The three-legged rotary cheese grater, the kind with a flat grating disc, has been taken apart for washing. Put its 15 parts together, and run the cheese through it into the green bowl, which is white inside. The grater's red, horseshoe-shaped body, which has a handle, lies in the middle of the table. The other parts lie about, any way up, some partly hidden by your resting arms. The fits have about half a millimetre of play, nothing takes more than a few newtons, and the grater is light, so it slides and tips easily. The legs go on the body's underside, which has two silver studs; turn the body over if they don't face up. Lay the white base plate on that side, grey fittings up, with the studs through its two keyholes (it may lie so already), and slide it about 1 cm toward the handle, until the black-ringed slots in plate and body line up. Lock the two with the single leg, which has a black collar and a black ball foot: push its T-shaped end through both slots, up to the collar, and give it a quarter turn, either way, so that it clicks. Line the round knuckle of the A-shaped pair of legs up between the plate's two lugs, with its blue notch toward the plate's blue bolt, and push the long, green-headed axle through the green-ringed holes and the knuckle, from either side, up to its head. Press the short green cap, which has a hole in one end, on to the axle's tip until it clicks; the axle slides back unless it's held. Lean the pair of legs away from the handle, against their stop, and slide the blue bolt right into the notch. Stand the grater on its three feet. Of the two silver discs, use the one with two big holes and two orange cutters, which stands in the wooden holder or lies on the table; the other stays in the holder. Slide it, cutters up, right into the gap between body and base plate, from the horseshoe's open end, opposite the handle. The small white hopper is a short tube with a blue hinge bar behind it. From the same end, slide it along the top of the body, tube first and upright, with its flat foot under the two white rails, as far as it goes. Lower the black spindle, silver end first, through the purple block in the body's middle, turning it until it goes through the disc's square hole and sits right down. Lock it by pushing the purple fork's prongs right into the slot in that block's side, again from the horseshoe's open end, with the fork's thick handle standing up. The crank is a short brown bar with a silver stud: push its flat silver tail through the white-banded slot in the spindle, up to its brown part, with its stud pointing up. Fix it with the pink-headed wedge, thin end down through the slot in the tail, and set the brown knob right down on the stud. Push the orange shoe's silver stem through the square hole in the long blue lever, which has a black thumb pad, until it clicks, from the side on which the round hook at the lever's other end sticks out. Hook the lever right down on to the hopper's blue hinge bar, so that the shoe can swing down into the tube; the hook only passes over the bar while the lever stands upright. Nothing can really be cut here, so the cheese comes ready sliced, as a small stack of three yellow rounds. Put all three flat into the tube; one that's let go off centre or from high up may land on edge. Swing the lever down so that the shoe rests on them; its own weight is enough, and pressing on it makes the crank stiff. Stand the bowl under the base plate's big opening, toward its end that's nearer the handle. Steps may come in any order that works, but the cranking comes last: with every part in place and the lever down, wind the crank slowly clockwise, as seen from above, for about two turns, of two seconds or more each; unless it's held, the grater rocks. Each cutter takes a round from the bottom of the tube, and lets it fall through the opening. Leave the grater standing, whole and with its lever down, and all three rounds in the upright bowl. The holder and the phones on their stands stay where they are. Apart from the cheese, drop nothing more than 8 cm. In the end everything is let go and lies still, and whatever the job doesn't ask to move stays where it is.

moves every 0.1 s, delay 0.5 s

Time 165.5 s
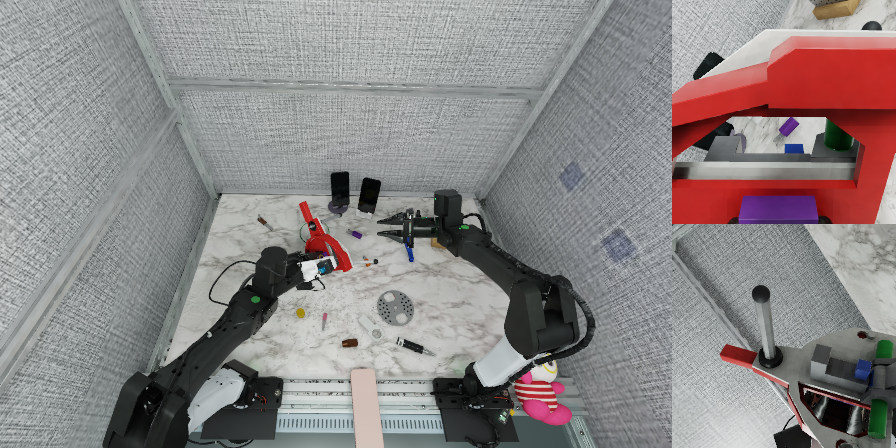C553 R530660368404524516510581442029 L492669349563537568539560431030

R499497500 L491516504478480505490
R499498500 L491515504479480505490
L491515503480480505490
L490516502480480506490
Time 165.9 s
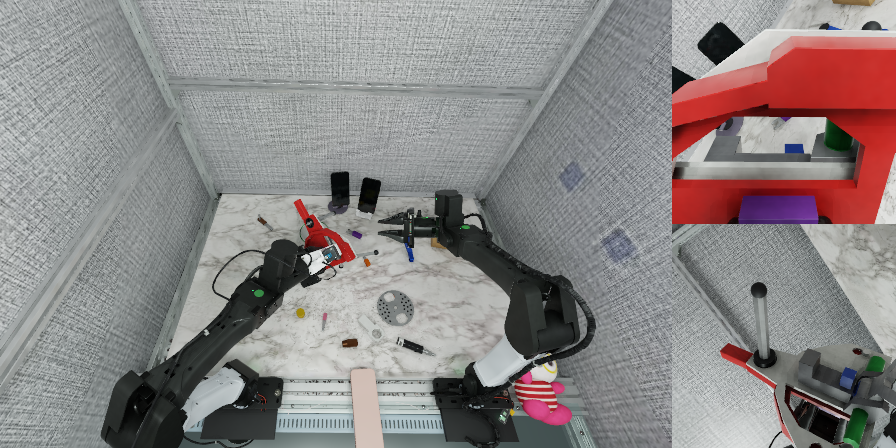C553 R530660369404524517510581443029 L493666350554546571551549429030

L489517501480480506490
L489517500480481506490
L488518499481481507490
L488519497480482508490
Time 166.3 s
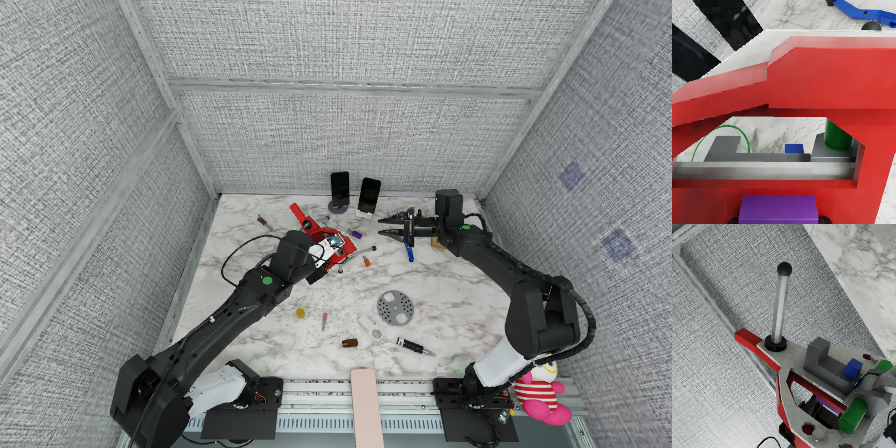C553 R530660369404524517510582444029 L493667352543559569562536430030

L487520496480482508490
L486520496480482509490
L485521495480482509490
L484522494479482510490
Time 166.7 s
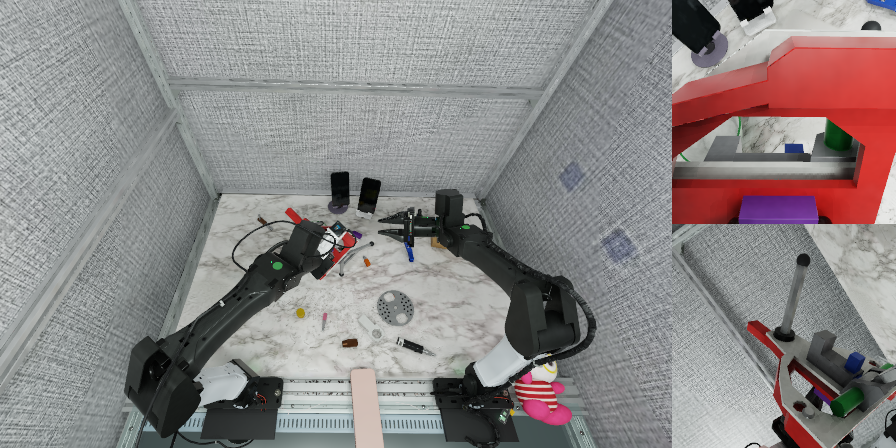C553 R530660369404524517510582444029 L494667353534569564573524436030

L483523493479482510490
L481523491478483511490
L480524489478483511490
L480525488477483511490
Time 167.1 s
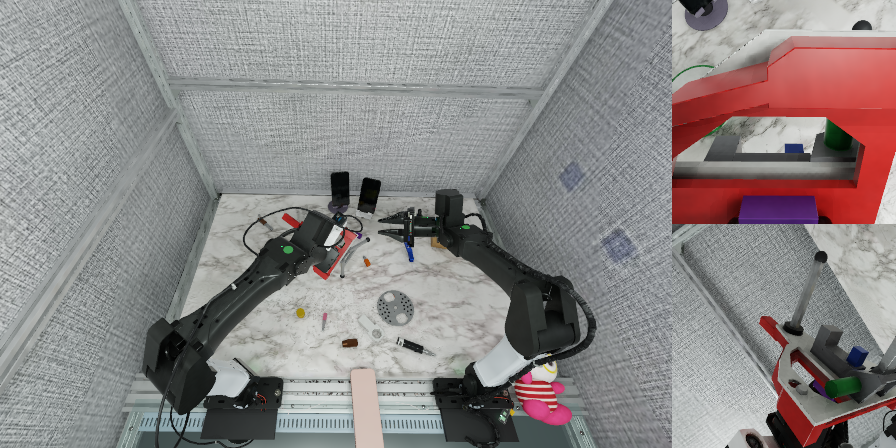C553 R530660369404524517510582444029 L495668355526578557582513444030

L480525486476484511490
L480526485475484512490
L479527484475484512490
L478528482474484512490
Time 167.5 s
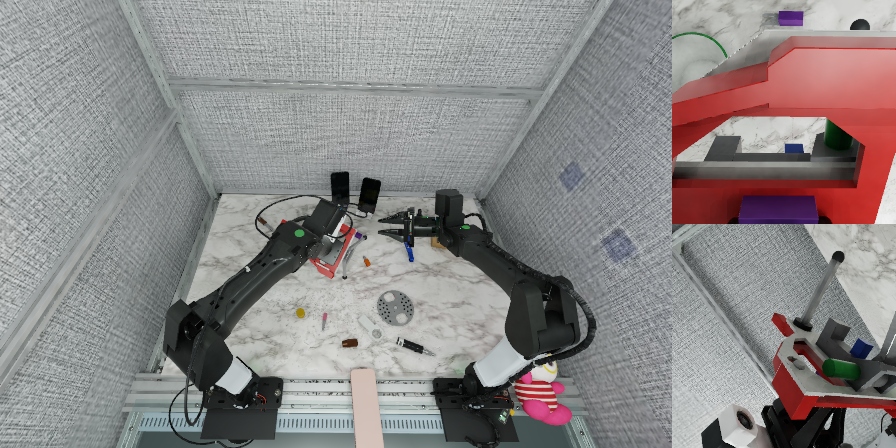C553 R530660369404524517510582444029 L496669357520585549589505455030

L477528479473484512490
L476529478472484512490
L476529476471484512490
L475530475471485512490
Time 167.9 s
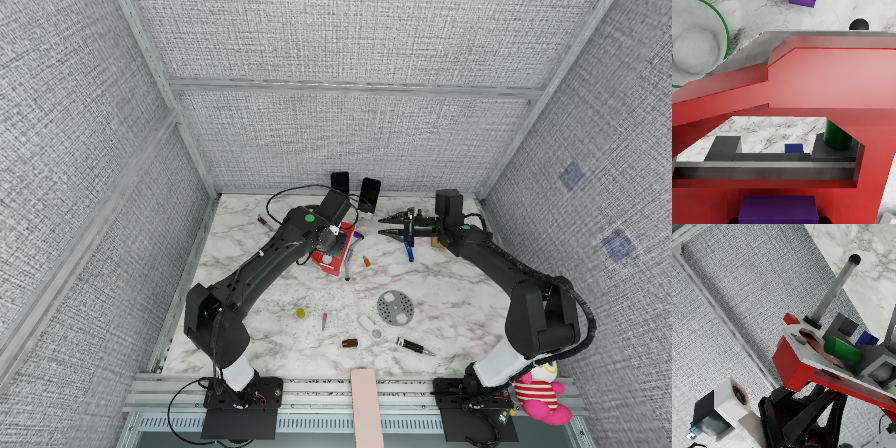C553 R530660369404524517510582444029 L497670359515591539595498468030

L475530473471486513490
L475526471475490513490
L475524469477493513490
L475523468479495513490
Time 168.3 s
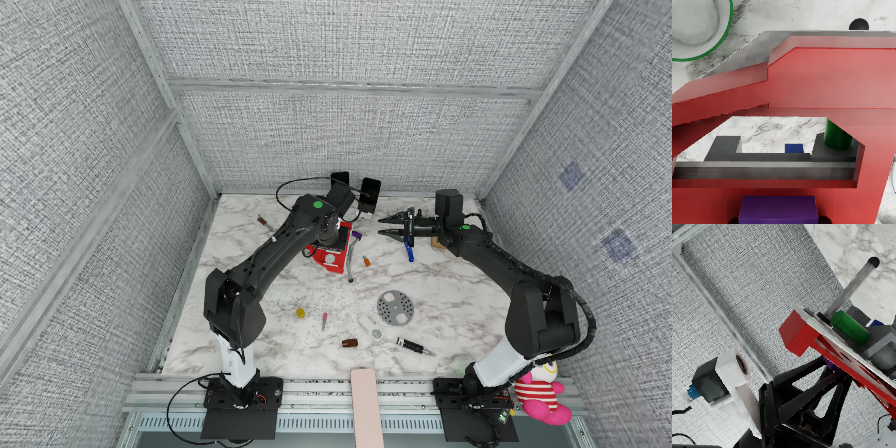C553 R530660369404524517510582444029 L497674361512595527598493482030

L475523470480496513490
L475525472480496513490
L475525472481497513490
L475522472482497513490
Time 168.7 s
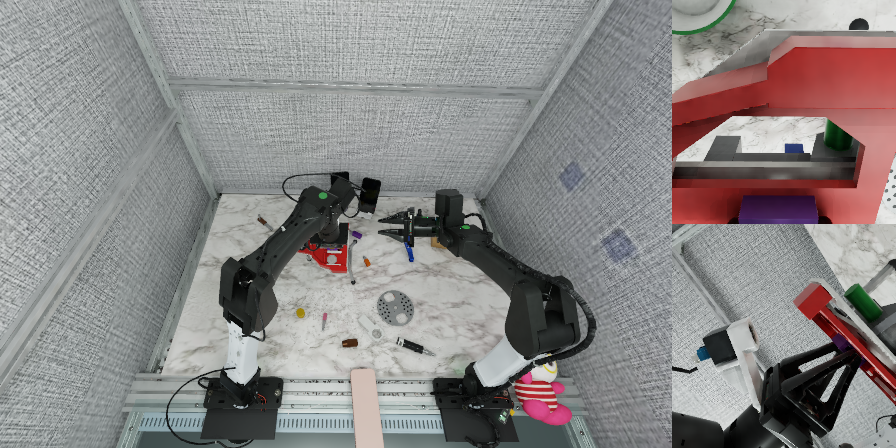C553 R530660369404524517510582444029 L498677362511598518599490494030

L475519471483498513490
L475518471483499513490
L475518471483500513490
L475518471483500513490
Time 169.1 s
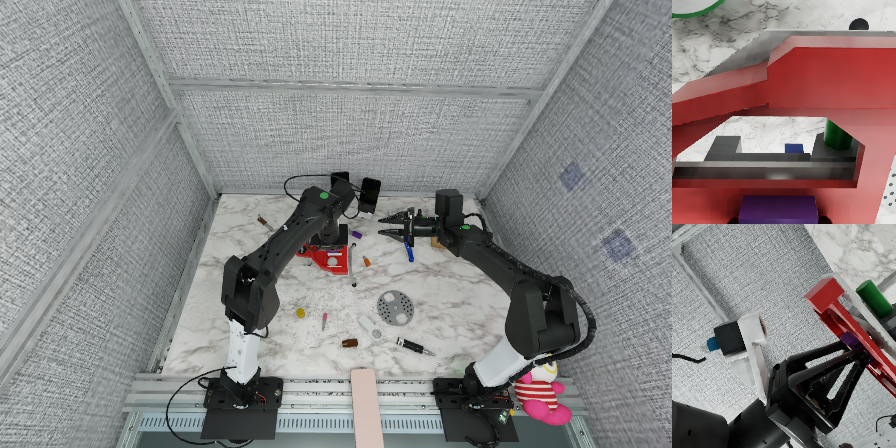C553 R530660369404524517510582444029 L498680361510598514599490498030

L475518471483500513490
L475517471484500513490
L477513472485500511490
L480508474488500510490
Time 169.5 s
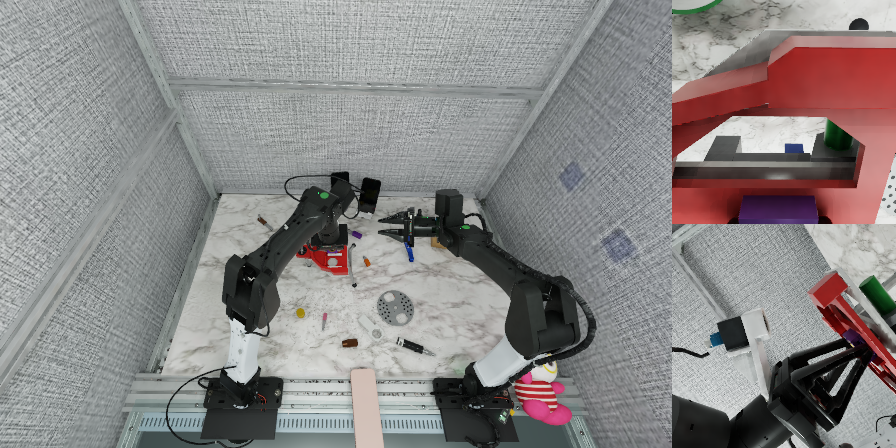C553 R530660369404524517510582444029 L498680361511598514599489499030

L482505477490500509490
L485504480491501507490
L488503484493501506490
L491501488495501504490
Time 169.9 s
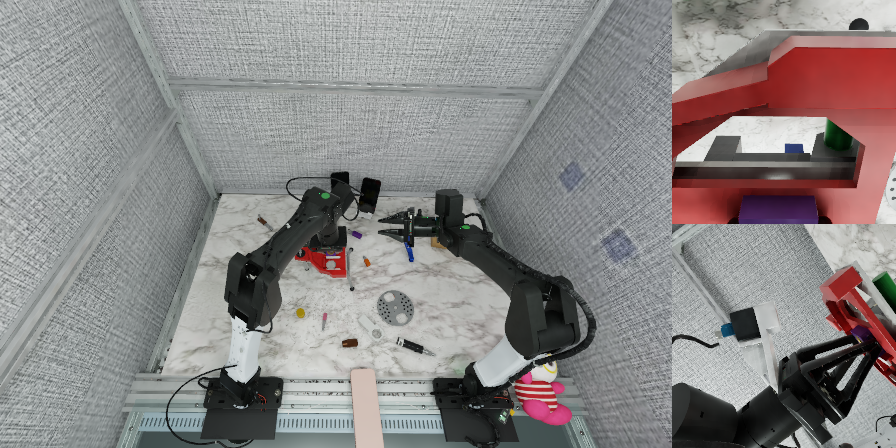C553 R530660369404524517510582444029 L496683360507599508600493500030

L494501491496500503490
L496500495
L498499497
hold
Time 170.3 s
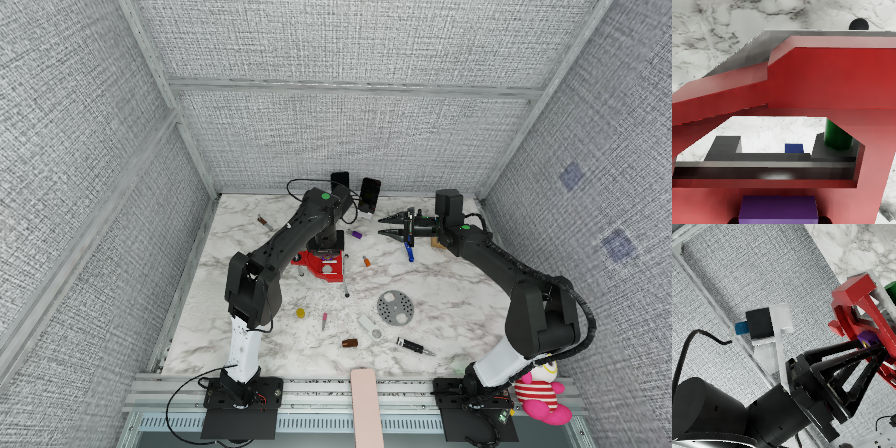C553 R530660369404524517510582444029 L493684356503600502600497500030

hold
hold
hold
L501505501501501500490
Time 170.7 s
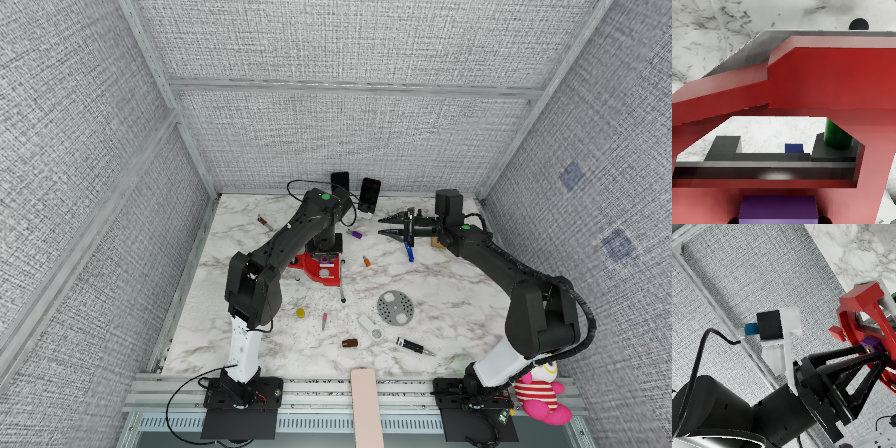C553 R530660369404524517510582444029 L492684354500600499600500500030

L501509501
L500512500
L501508501
L503505503503501499490
L504504504504501499490
L504505503504501499490
L503504502503501499490
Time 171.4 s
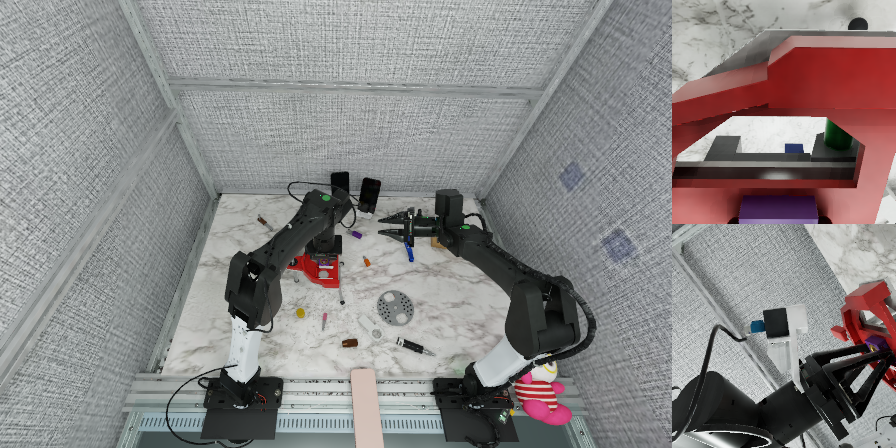C553 R530660369404524517510582444029 L491687353499600497600501500030

L504505503503501498490
L504505503502501498490
L505504503502501498490
L505504503502501498490
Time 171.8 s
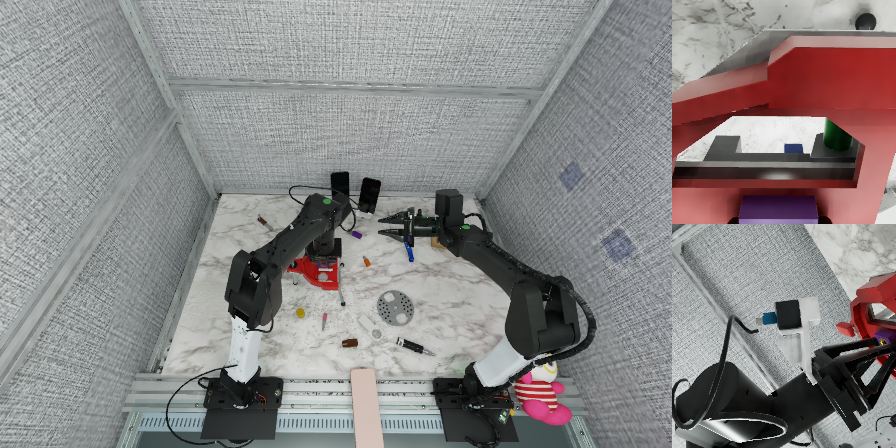C553 R530660369404524517510582444029 L490689353498600497600502499030

L505504503502501498490
L505504503502501498490
L506504503502501498490
L505504503
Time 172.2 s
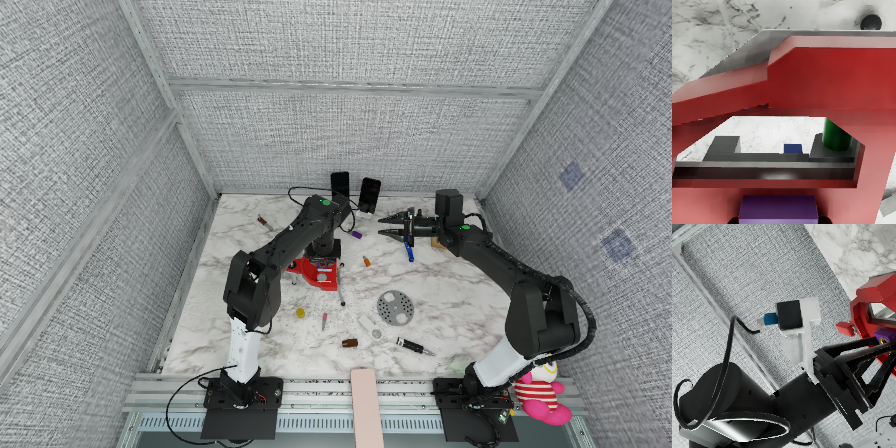C553 R530660369404524517510582444029 L490690353497600498600503499030

L505504503
L504504503
L504503503
L504503503
L504503503
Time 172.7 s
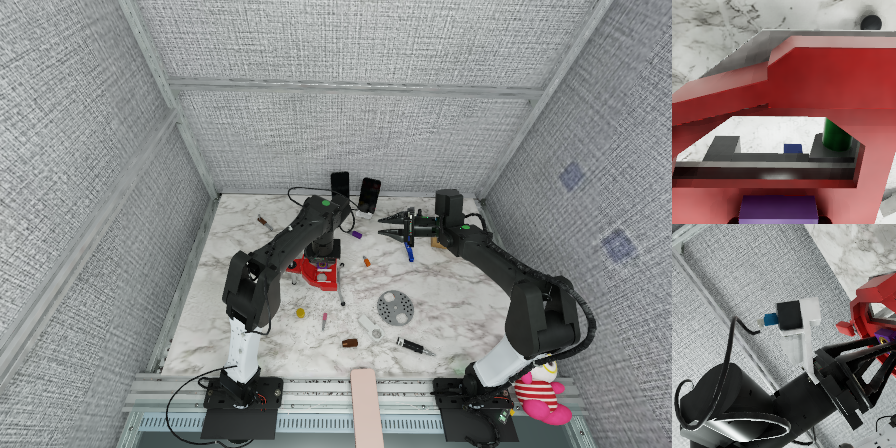C553 R530660369404524517510582444029 L490690353498600499600502499030

L503502501
L502502500
L501502499
L500502498
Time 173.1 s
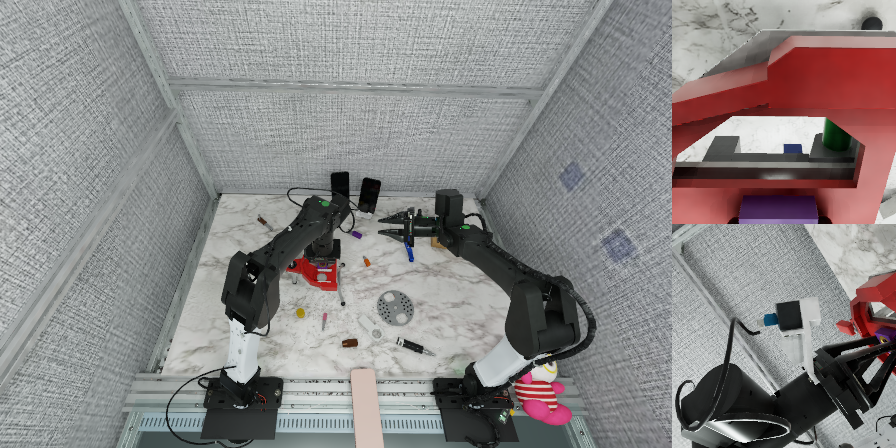C553 R530660369404524517510582444029 L490690354499600500600501499030

L500502498
L500502498
L500502498
L500502499
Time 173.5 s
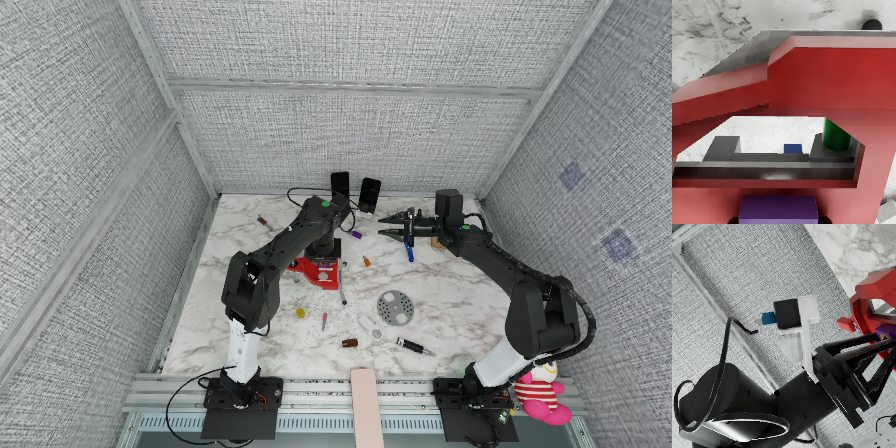C553 R530660369404524517510582444029 L491690355500600501600500498030

L500502499
L500501499
hold
L500501499
L500501499
hold
R506487503500501500500 L500501499499499500514
R513473506500503500500 L500501499499499500507
R517461508500505500500 L499501499499500500506
R516470506500504500500 L498499498
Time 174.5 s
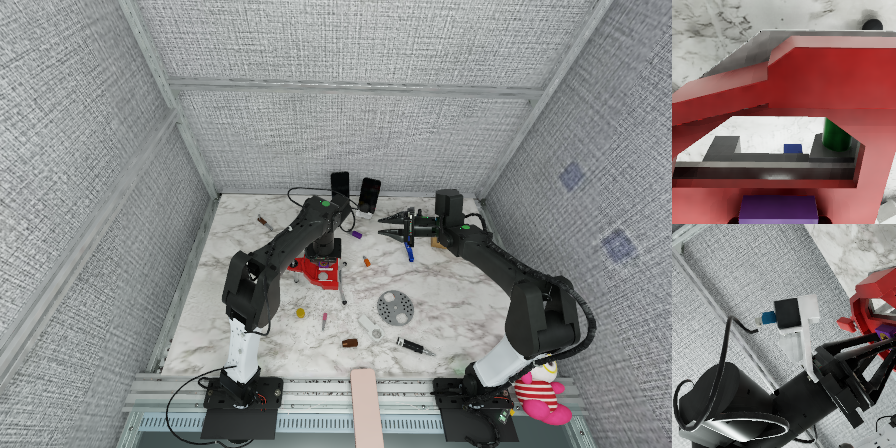C553 R530660369404524517510582444029 L491690355499600501600501498030

R517471504499504500500 L498499498
R517472504497504500500 L498500498
R520466507497505500500 L498500498
R522461508498506500500 L498500498
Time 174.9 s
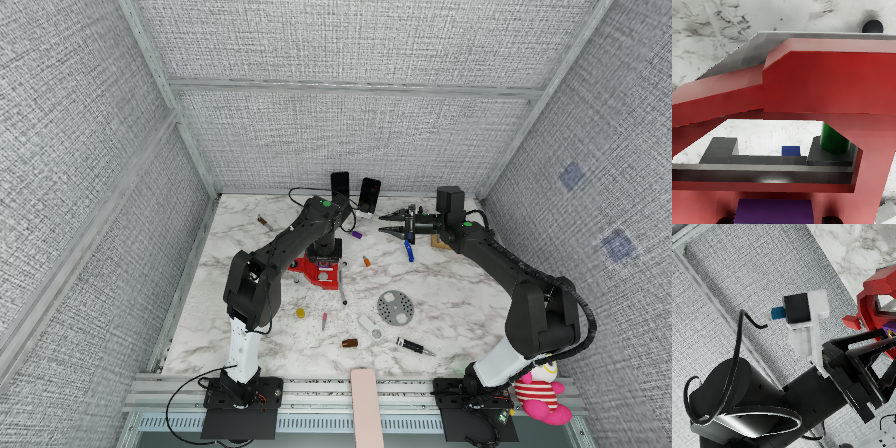C553 R531654371405523519509583445029 L492691355499600500600501499037

R522463507497506500500 L498500498
R522467507495505500500 L498500498
R516483505494504500500 L498497498
R509500504493502500500 L498493498
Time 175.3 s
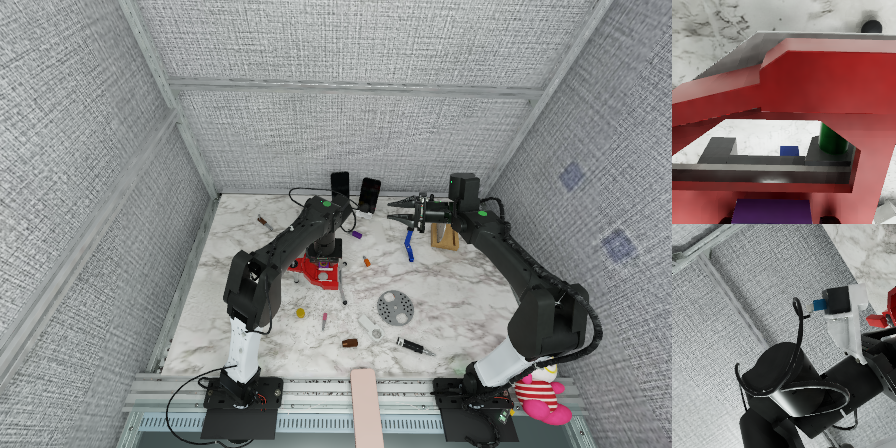C553 R536642374406523524506584445029 L492691355499600500600501499037

R503515503492500500500 L498489498
R502515504493500500500 L498484498
R502513505495500500500 L499478499
R502512505496500500500 L499472501
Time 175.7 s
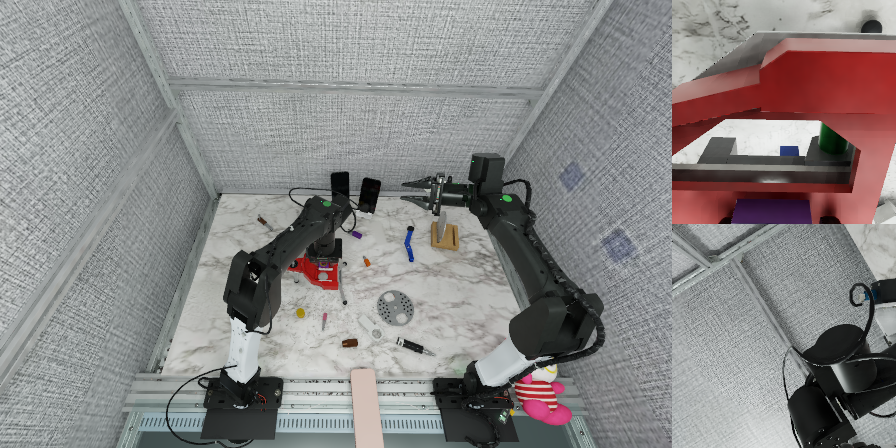C553 R542626376407521531502586449029 L492691355499600500600501499037

R502509504497500500500 L499467501
R502506503 L499464499
R501502501 L512468492502509500500
L522474484503516500500
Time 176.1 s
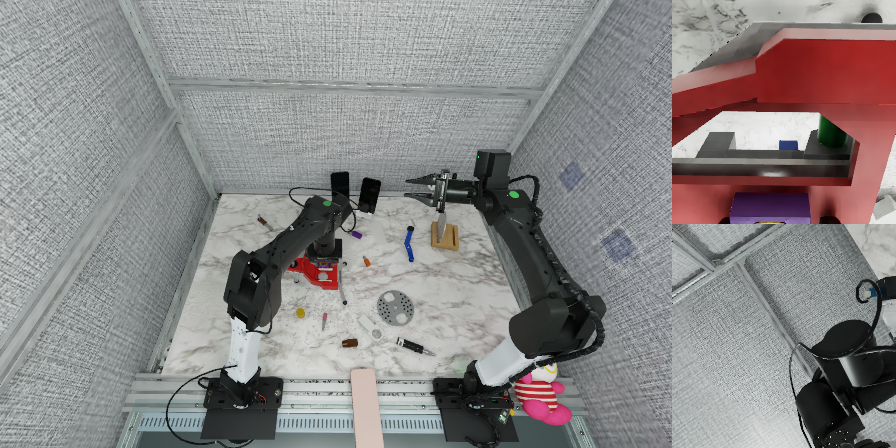C553 R543627375407523530503584445029 L492690354500600498600500499037

L520483484502515500500
L524489484503517499500
L528491487504519498500
L521491492504515498500
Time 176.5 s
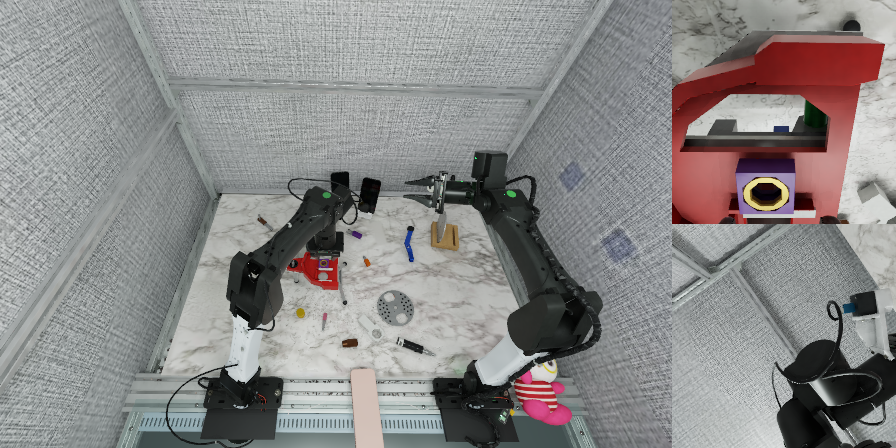C553 R543630377408524530502582443029 L493681355501600501600499498037

L528494491506518497500
L533496491507520496500
L526495495506516496500
L529499493506518496500
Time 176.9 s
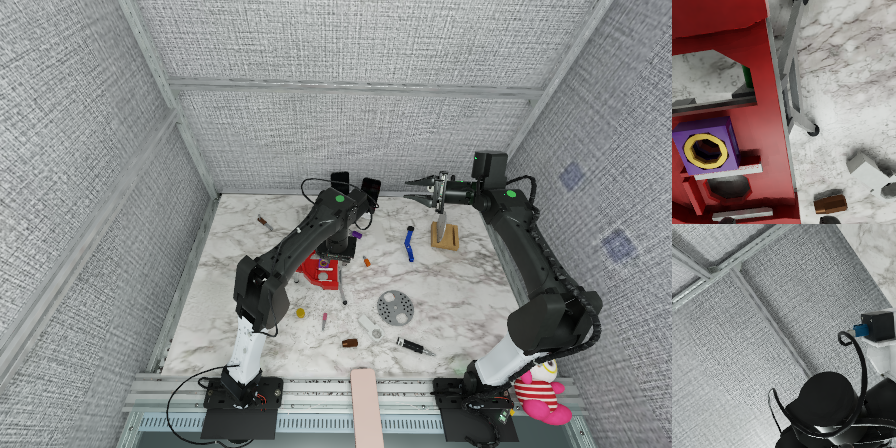C553 R543630377408524530503582443029 L502679349501600500598499480037

L532502492506519496500
L526501495506515496500
L530504493506517496500
L533506491506520496500
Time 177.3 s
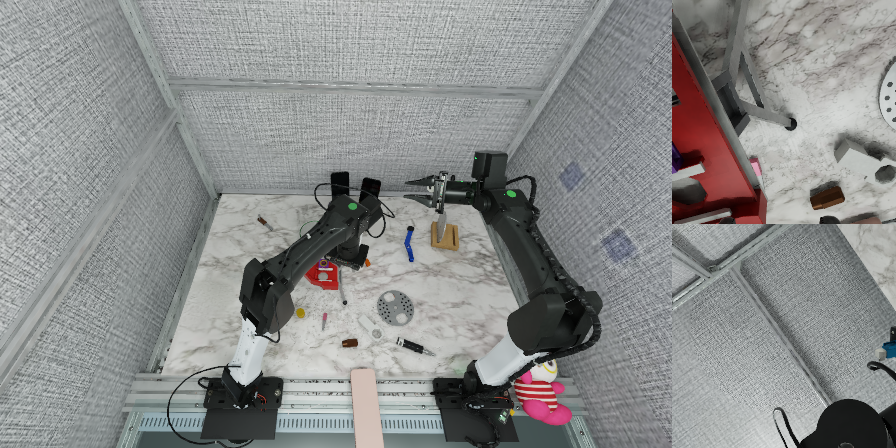C553 R543629377408524530503582443029 L511680344504600502592497461037

L528504495506516496500
L531507493506518496500
L533509492506519495500
L529506495506516495500
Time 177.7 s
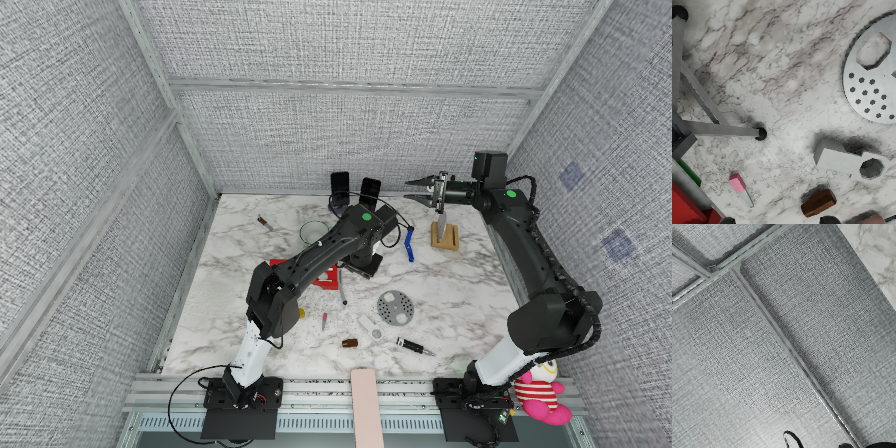C553 R543629377408524530503582443029 L519682341507600504584497446037

L532509493506518495500
L533509494506518495500
L531509495506517495500
L529509495505515495500
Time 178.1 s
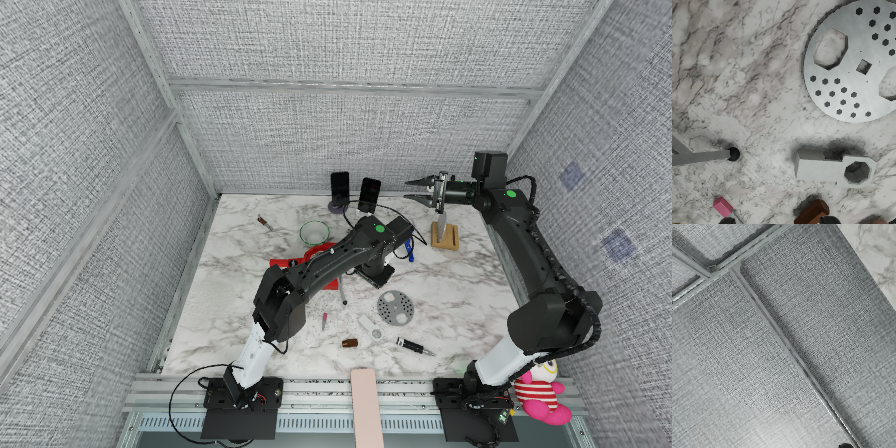C553 R543630377408524530503582443029 L528687338509599505573497432037

L524506498505512495500
L520504500505510495500
L518502500505508495500
L516501501504507496500
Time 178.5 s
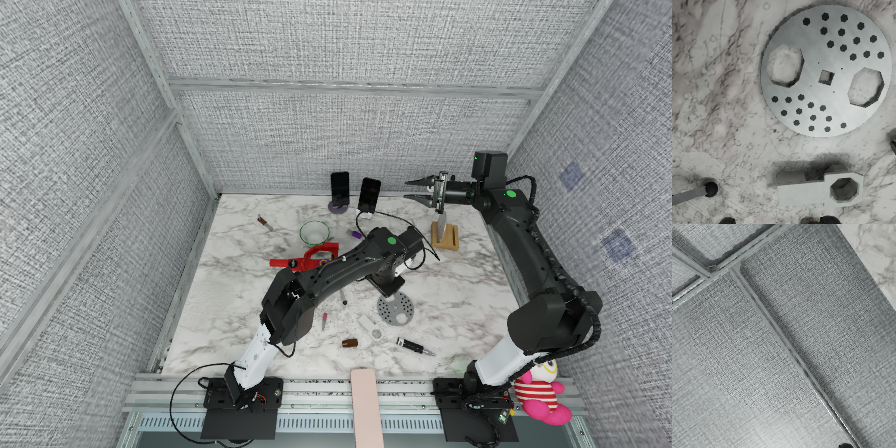C553 R543630377408524530503582443029 L537692334512599505560497420037

L515499501504506496500
L514499501504505496500
L514497502504505496500
L514497501504505496500
